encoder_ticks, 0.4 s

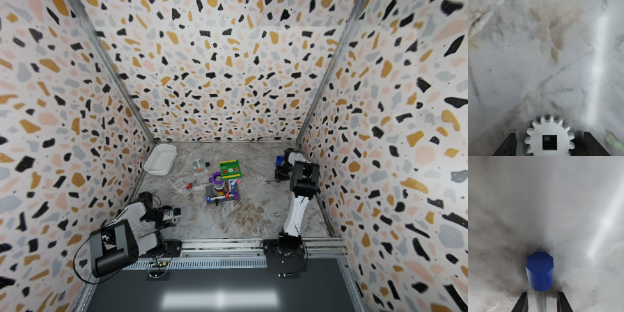R joints -11 125 90 -59 -11 72, 389 -350 14, -1 21 -98, -99 -10 -1, 26. L joints 21 68 24 -51 28 104, 137 273 18, 10 -48 -87, -99 -15 -3, 58. Camera -138 -48 898, 64 -2 -77, -1 -100 1
1922,3468,3069,1376,1918,2869,26,2291,2826,2316,1470,2362,3228,58

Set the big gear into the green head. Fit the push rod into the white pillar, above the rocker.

1922,3468,3069,1375,1919,2869,0,2286,2827,2316,1475,2362,3220,16
